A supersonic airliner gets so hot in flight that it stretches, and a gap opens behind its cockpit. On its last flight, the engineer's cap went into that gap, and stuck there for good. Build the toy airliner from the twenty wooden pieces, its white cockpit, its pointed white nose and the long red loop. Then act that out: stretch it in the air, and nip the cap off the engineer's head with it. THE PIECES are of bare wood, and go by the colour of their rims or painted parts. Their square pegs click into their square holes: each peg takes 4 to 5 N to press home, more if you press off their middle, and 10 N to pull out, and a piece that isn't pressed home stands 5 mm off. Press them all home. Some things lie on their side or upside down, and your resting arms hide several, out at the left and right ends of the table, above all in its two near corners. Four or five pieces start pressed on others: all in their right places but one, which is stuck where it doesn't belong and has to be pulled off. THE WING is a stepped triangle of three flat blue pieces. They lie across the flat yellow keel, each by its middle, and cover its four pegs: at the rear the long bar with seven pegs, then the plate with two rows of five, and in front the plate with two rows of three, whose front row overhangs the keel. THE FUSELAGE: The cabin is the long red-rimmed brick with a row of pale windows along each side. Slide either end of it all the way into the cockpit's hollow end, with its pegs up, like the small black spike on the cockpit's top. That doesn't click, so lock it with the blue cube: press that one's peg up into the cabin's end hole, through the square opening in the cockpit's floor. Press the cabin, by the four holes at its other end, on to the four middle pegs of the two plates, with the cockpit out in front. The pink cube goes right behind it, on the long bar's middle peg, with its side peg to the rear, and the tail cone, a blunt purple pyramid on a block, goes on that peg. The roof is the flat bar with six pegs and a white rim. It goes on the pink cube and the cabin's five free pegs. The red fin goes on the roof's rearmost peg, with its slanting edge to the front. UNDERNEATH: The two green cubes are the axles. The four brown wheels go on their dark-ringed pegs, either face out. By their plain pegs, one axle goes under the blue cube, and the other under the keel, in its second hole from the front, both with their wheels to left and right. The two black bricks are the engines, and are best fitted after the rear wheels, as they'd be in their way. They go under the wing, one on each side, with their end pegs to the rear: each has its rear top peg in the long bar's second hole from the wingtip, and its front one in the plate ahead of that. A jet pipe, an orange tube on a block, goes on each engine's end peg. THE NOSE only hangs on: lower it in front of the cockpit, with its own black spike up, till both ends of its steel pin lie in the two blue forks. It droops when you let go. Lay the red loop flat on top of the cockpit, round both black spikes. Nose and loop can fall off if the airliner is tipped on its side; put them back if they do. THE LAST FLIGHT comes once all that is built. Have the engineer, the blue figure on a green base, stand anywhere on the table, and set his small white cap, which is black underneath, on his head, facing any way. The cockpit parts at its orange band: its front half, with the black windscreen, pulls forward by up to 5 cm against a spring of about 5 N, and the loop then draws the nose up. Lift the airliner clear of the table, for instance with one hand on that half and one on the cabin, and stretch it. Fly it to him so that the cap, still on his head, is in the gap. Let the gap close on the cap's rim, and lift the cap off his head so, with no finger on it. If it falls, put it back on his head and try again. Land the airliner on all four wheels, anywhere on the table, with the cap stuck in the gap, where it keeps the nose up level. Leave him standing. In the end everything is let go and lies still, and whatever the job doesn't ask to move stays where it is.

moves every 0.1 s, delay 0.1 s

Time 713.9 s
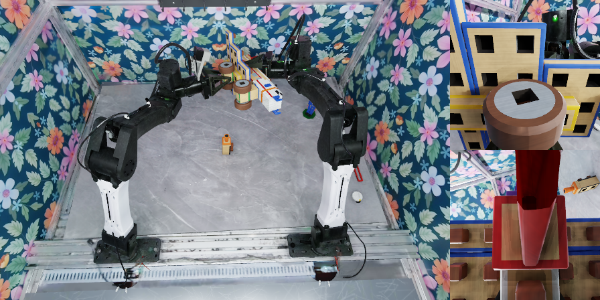C559 R516650421402515517510596473032 L504649411594500534533473409032

R504497500 L498502501
R504497500 L498502501
R504497500 L498502501
R504496500 L498502501
R504496500 L498501501
R504496500 L498501501
R504496500 L498501501
R504496500 L498501501
R504496500 L498501501
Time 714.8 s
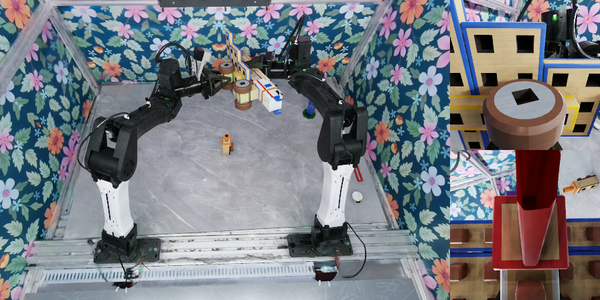C559 R516650421402515516510596473032 L504649411594501534533473409032

R504496500 L498501501
R503496500 L498501501
R503496500 L498501501
R504496501 L498501501
R504496501 L498501501
R504495500 L498501501
R504495500 L498501501
R502495498 L499501500
R500495495500499501490 L499501499
R498494493500498501490 L499502498
R497494491500497501490 L500502497
R497494491500497501490 L500501499500500500522
R497494492500497501490 L500500500500500500522
R497494492500497501490 L500500500500500500520
R497495493 L504500498
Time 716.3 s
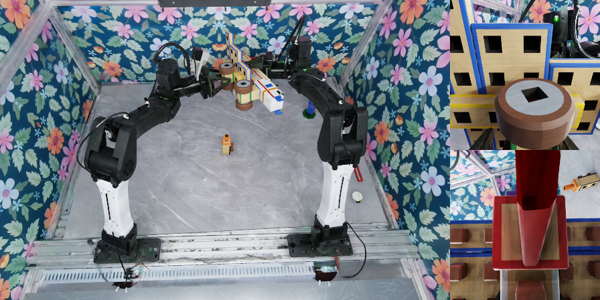C559 R516650420402514515510596473032 L503649412594500535534473410052

R497495493 L507500496
R497495494 L507500496
R497495494 L507500496
R497495494 L507500496
R496495493 L507500496
R496495493 L506500496
R497495494 L504500497
R497495494 L503500498
R497495494 L503500498
R496495494 L503500498
R496495494 L503500498
R497496494 L503500498
R497496494 L503500498
R497496494 L502500499
R497496495
R497496495
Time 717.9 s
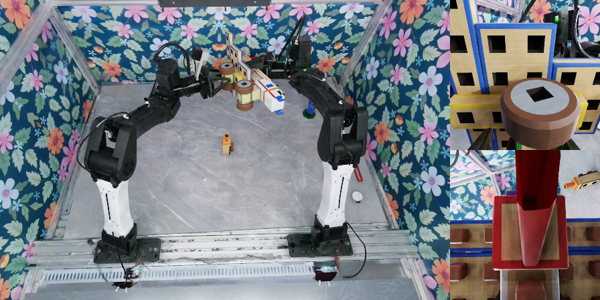C559 R516650420402514514510596473032 L503649411594500535534473410053

R497496495
R497496495 L497500499
R497496495 L494500498
R497496495 L488500495
R498496496 L482500492
R499495497 L474498489
R500493497 L466493487
R499491498 L467482488503499499500
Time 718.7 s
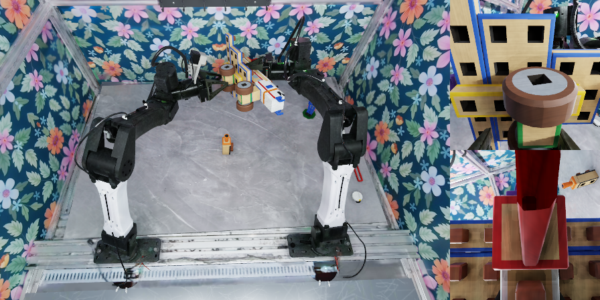C559 R516651419402514514510595472032 L500652410594502534533472410053

R499491498 L472471488507498498500
R500492498 L480472491506496498500
R500492498 L485480494503493498500
R500492498 L488496500500488498500
R499492498 L490508505497483499500
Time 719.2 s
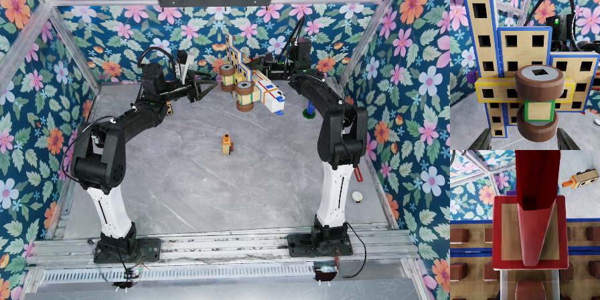C559 R516651419402514513510595472032 L492650408592501540538473412053

R496486491503500501490 L488514510496479499500
R493480483504499501490 L483512513496475499500
R489477471507499501490 L480508512498474499500
R486471464510499502490 L477506511499473500500
R484469457512498503490 L476503510500475500500
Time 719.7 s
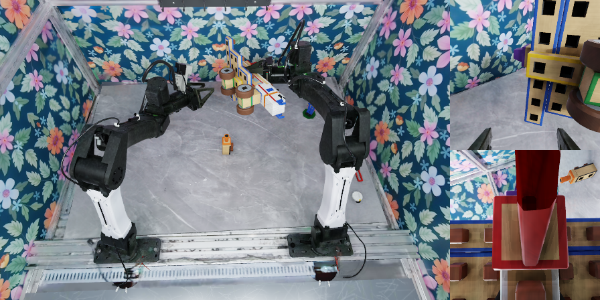C559 R515651414402514512510595471032 L487663412578510562561466429053

R484469457513498503490 L476501508500476500500
R487473461513499503490 L477499506501479500500
R488477463512499503490 L477498503501480500500
R488479463511499503490 L476498501502481500500
R488481463510499504490 L476498500502481500500
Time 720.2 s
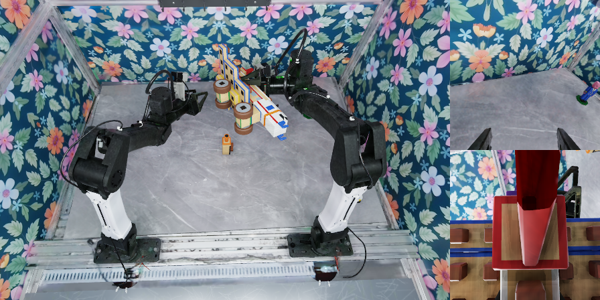C559 R511645396401510507508598481032 L479672415558518579579466449053

R488480462510499504490 L476503501501481500500
R488479462511499504490 L477508503500481501500
R489479464511500505490 L477512503499481501500
R489480463510500505490 L476515510499479502500
R490482464510500505490 L476520516499477503500
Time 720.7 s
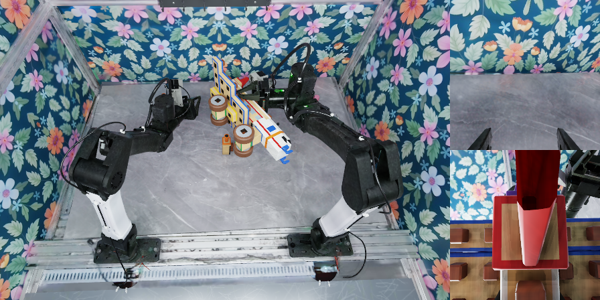C559 R507640377400506501505599490032 L472679416538523589590469469053

R493485478507502504490 L481517514500482502500
R495490490506503503490 L480519516499480503500
R497496499503504503490 L479514518501478503500
R497501505501506502490 L476518518501475505500
R497501507500506501490 L474527515498474507500
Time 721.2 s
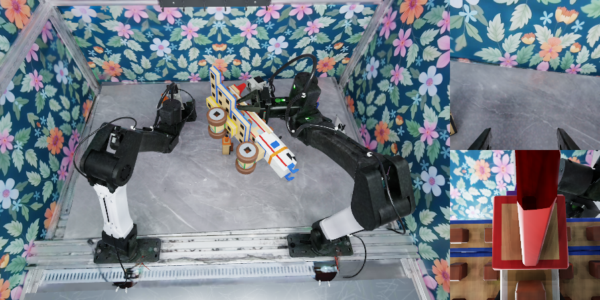C559 R505637366400502495502600497032 L465690421514529595597475493053

R497497509501506501490 L478520509499480505500
R497495509502506502490 L477517507500480505500
R497495509502506502490 L476517505500478506500
R497495509502506501490 L475521504501475507500
R497496510501507501490 L474525501500474509500
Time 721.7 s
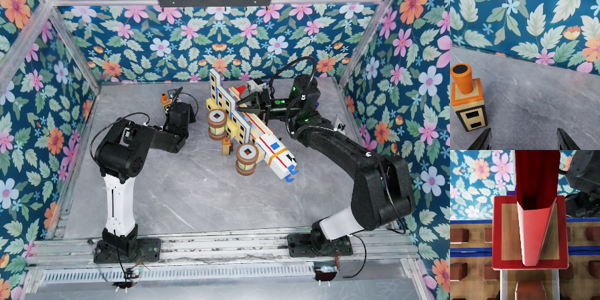C559 R505637365400502494502600497032 L457700424487532594597486518053

R497497510501507501490 L473525498501474509500
R497497510501507501490 L474518497502476508500
R497497510501507501490 L478510497502481506500
R497497509501507501490 L481505498503485505500
R497497509501506501490 L483502500503488503500
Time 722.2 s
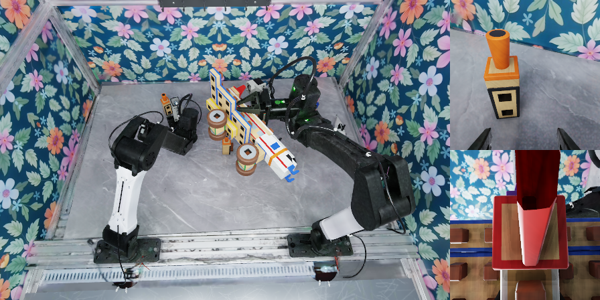C559 R505637365400502494502600497032 L450710423460530587591498542053

R497497509501506501490 L485504500502490503500
R497497509501506501490 L487505500502493502500
R497497510501507501490 L488503502502494502500
R497497510501507501490 L490503505502496501500
R497497510501507501490 L492502506501497501500
